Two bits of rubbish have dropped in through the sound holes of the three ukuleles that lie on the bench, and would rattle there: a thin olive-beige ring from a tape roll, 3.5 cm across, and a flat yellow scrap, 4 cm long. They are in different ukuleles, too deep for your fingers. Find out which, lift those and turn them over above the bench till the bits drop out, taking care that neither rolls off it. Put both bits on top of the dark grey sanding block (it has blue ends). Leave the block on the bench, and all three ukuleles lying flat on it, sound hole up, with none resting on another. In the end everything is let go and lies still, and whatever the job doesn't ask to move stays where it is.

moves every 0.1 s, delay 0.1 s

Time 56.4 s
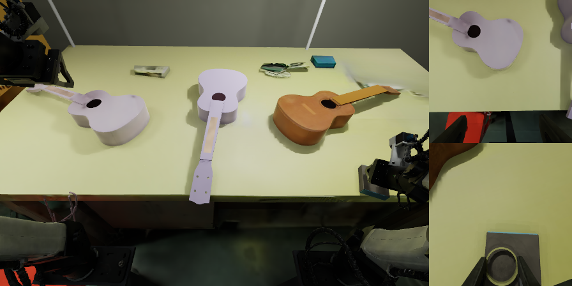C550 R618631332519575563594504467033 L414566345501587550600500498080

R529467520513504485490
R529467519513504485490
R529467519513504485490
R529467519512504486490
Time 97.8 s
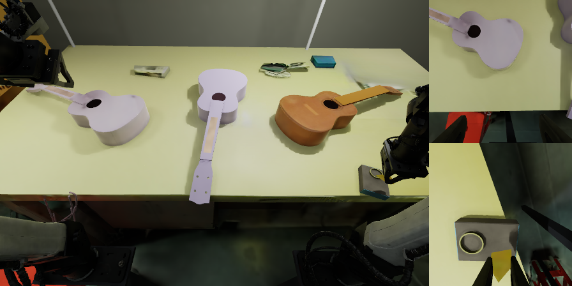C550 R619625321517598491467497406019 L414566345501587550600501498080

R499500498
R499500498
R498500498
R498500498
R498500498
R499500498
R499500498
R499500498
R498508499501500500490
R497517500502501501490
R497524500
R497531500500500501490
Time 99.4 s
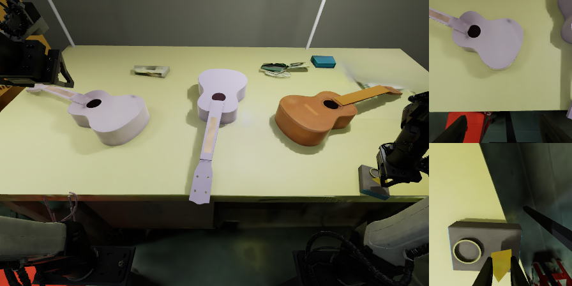C550 R619630321518598492467499406019 L414566345501587550600501498080

R498520499
R497519498
R497518498499501502490
R496518498498501503490
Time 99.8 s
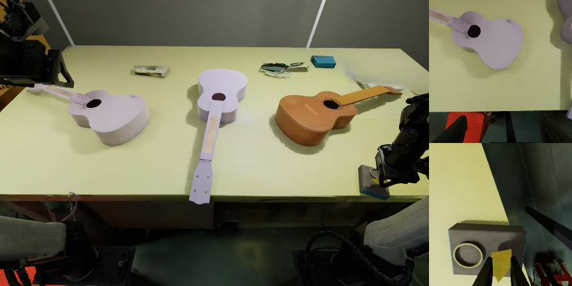C550 R620631322519598493467500406019 L414566345501587550600501498080

R496517497498501503490
R496517497498501503490
R496516497498501503490
R496516498498501503490
R496516498498501503490
R496516498498501503490
R496516498498501503490
R496516498498501503490
R496514498
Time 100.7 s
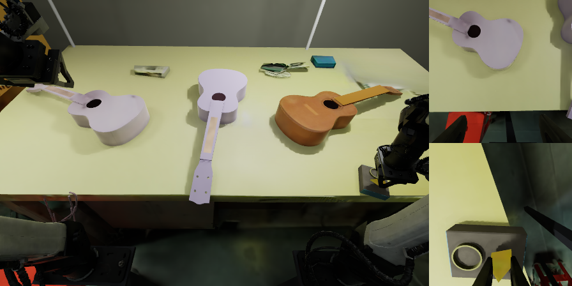C550 R619633322518598492467498406019 L414566345501587550600501498080

R497509498
R498504500
R497504500
R497504500
R497504499
R497504499
R497504499
R497504499
R497504499
R497504499
R497504499
R497504499500500501514
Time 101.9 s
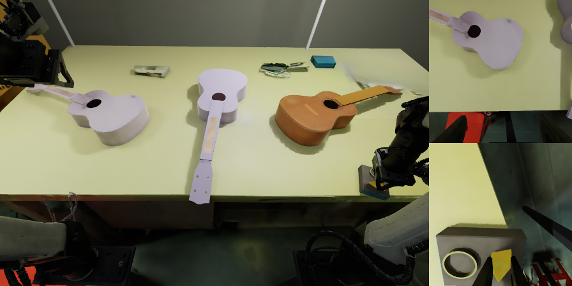C550 R619634321517598491467497406019 L414566345501587550600501498080

R497504499500500501509
R498504499501500501506
R499504503
R499504503
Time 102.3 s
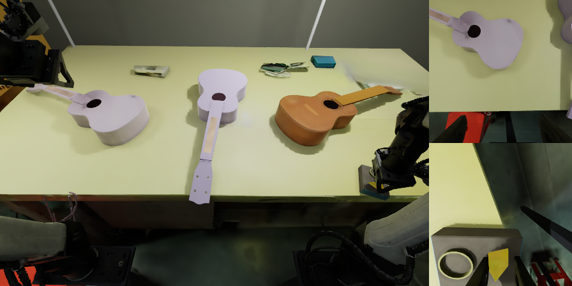C550 R619634320517598489467495406028 L414566345501587550600501498080

R498504503
R499493505503500500500
R500482506505500499500
R500472505505500499500
R501462505505500499500
R501448505505500499517
R500438504504500499517
R498432501502500500534
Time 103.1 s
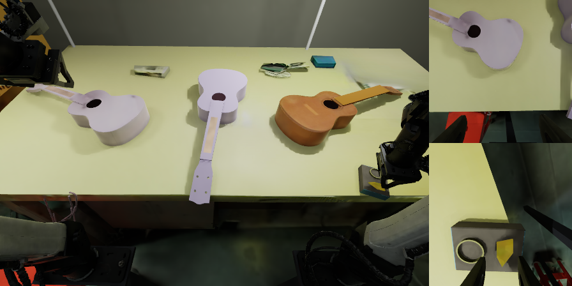C550 R620627323518598493467500406039 L414566345501587550600501498080

R495431496500500501526
R493441493497500503513
R491451491494500505500
R491462489494500505500
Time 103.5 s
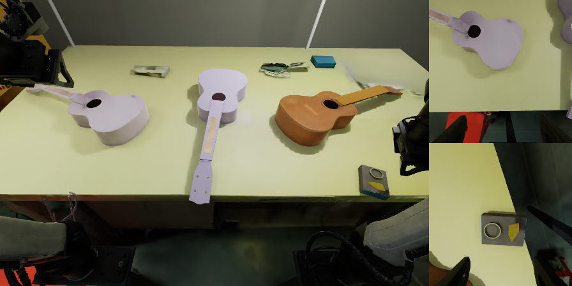C550 R622610326520598496467503406069 L414566345501587550600501498080

R491469490494500505500
R493481487494500503500
R497486487494500502500
R498489488495500501500
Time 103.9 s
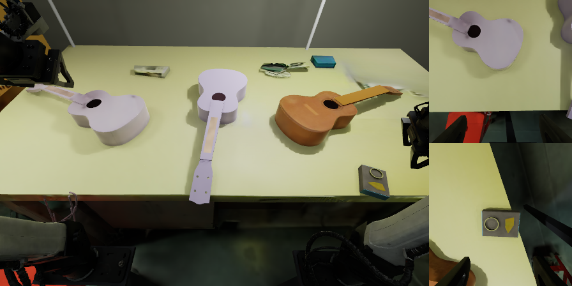C550 R621604325518598493467499406069 L414566345501587550600501498080

R499489491496499500500
R499488493
R500488494
R500488494
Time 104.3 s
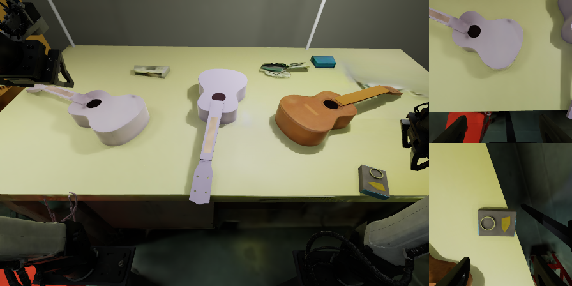C550 R621604324516598491467497406069 L414566345500587550600501498080

R500488494
R500488495
R500488495
R500488494
R501488494
R501488494
R500488495
R500488495
R500488495
R501488494
R501488494
R501490495
R500492494
R500492495
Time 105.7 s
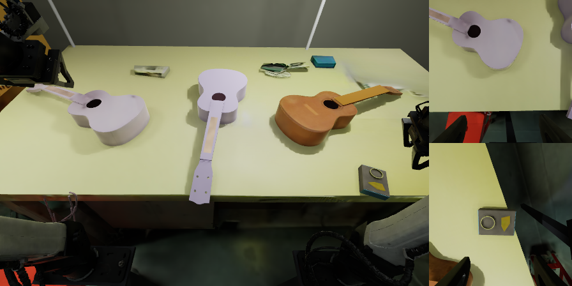C550 R621603324517598491467497406069 L414566345500587550600501498080

R500493495
R501493495
R501493495
R501493495
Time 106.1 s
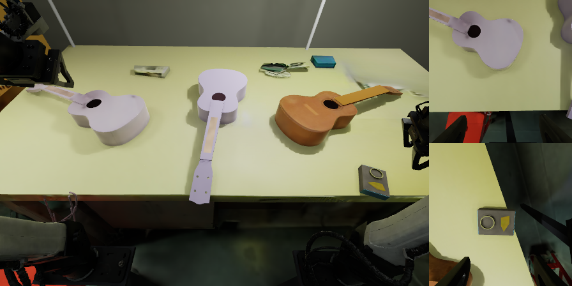C550 R621603324516598491467497406069 L414566345500587550600501498080

done
